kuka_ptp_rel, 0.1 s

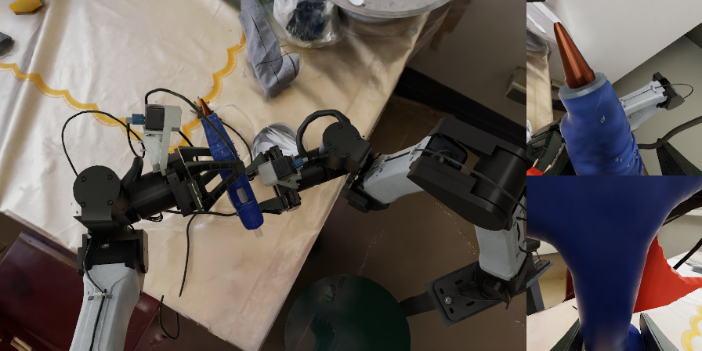R joints 35 117 42 75 -54 -6, 280 48 144, 3 100 0, 99 -3 11, 50. L joints -18 88 48 40 72 -54, 294 44 277, 0 -100 0, -57 0 82, 70. Camera 42 103 1055, 27 -11 -96, -39 -92 0

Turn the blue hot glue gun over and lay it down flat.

R: PTP_REL {A1 -0.08, A2 0.00, A3 -0.05, A4 0.05, A5 -0.08, A6 0.00}
R: GRIP(6.1)
L: PTP_REL {A1 -0.04, A2 -0.07, A3 -0.07, A4 0.00, A5 -0.04, A6 -0.01}
L: GRIP(69.7)
